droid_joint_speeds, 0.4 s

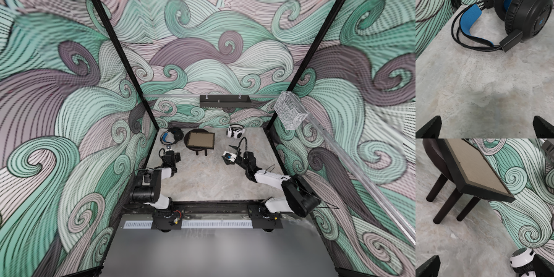R joints 28 81 30 40 -13 -44, 345 -77 180, 74 65 -19, 59 -48 65, 88. L joints 1 88 28 28 -17 -5, 383 353 75, 82 29 -50, 29 -95 -7, 88. Camera -121 57 878, 64 0 -76, 0 -100 0

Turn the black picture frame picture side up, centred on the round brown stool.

[0.18, -0.05, 0.07, -0.02, 0.00, -0.28, 0.00, 0.00, 0.00, 0.00, 0.00, 0.00, 0.00, 0.00]
